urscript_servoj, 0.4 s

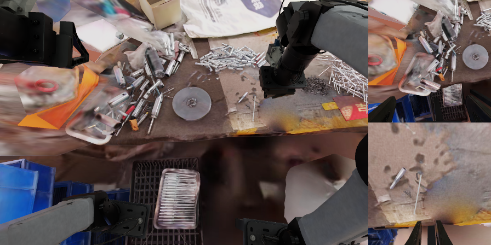R joints 7 111 89 -65 1 1, 372 -183 79, 4 0 -100, 10 -99 1, 20. L joints 13 77 98 -83 6 12, 276 274 301, 48 0 -88, -1 -100 -1, 92. Camera 53 1 545, 40 10 -91, 12 -99 -6
servoj([0.1249, 1.9425, 1.5467, -1.1350, 0.0094, 0.0249]) # right
rq_move(201) # right
servoj([0.2302, 1.3394, 1.7040, -1.4504, 0.1112, 0.2137]) # left
rq_move(0) # left

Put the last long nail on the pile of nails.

servoj([0.1997, 1.9516, 1.4435, -1.0874, 0.0045, 0.3118]) # right
rq_move(200) # right
